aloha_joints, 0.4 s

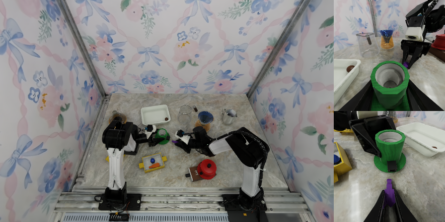R joints 35 114 44 33 -29 -20, 320 13 13, 30 79 -53, 93 -36 -1, 20. L joints -5 129 39 75 69 15, 359 113 44, 25 -96 -9, -97 -26 0, 58. Camera -120 83 879, 63 0 -78, 0 -100 1
[-0.093, 2.247, 0.682, 1.309, 1.203, 0.260, 0.63, 0.603, 1.997, 0.775, 0.579, -0.502, -0.345, 0.22]

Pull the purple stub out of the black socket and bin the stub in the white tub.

[-0.093, 2.241, 0.686, 1.288, 1.205, 0.272, 0.19, 0.569, 1.974, 0.784, 0.545, -0.534, -0.383, 0.00]
